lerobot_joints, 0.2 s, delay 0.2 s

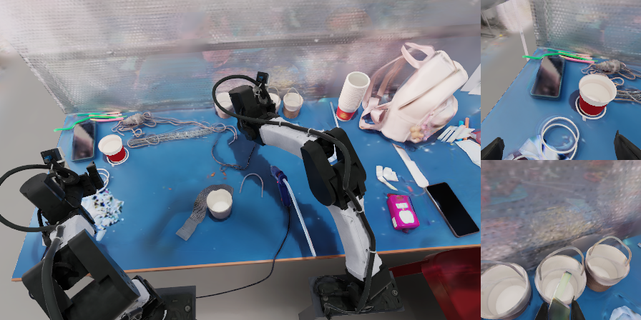R joints 30 132 100 -2 49 23, 577 -78 134, 85 -38 -37, -39 -92 5, 16. L joints 40 78 32 21 23 9, 339 461 154, 90 25 -37, 27 -96 1, 88. Camera -95 36 828, 54 -2 -84, -7 -100 -1
{"right_j1.pos": 29.5, "right_j2.pos": 131.8, "right_j3.pos": 99.8, "right_j4.pos": -1.8, "right_j5.pos": 48.9, "right_j6.pos": 23.2, "right_grip.pos": 18, "left_j1.pos": 40.0, "left_j2.pos": 77.6, "left_j3.pos": 32.3, "left_j4.pos": 21.4, "left_j5.pos": 23.3, "left_j6.pos": 9.2, "left_grip.pos": 96}

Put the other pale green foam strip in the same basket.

{"right_j1.pos": 26.1, "right_j2.pos": 137.1, "right_j3.pos": 105.0, "right_j4.pos": 1.3, "right_j5.pos": 46.0, "right_j6.pos": 21.3, "right_grip.pos": 14, "left_j1.pos": 40.0, "left_j2.pos": 77.6, "left_j3.pos": 32.3, "left_j4.pos": 21.4, "left_j5.pos": 23.3, "left_j6.pos": 9.2, "left_grip.pos": 95}
